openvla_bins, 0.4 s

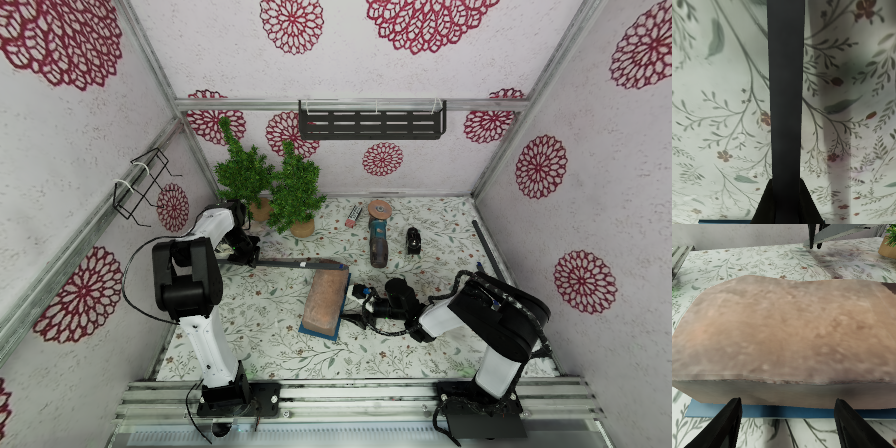R 34 250 758, -90 8 44, 23 -75 62, 69. L -278 134 837, 12 66 74, 24 -74 62, 14. Camera 795, 0 -63 -77

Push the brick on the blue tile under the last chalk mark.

120 126 129 128 128 128 189 128 128 128 128 129 127 0
